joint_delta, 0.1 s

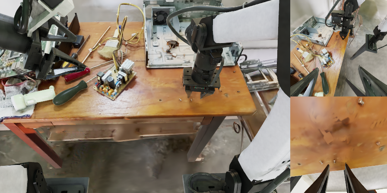R joints 10 100 60 -49 3 19, 290 -183 30, 1 -4 -100, -14 -99 3, 35. L joints 9 74 69 -74 54 75, 249 130 251, 24 -78 -58, -95 -31 2, 91. Camera -82 0 548, 58 -4 -81, -4 -100 2

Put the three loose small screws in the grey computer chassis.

R510512487514481511501 L500500500500500500501
